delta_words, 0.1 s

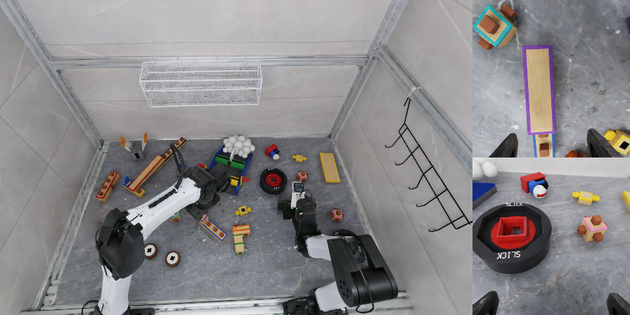R 239 844 457, 1 44 90, 100 -6 2, 90. L -105 809 388, -12 98 16, 63 -5 77, 59. Camera 912, 2 79 61, 100 -2 0

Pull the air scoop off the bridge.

R right 0 L left 8 down 12 near 10 tipnear 3 tipleft 2 close 1
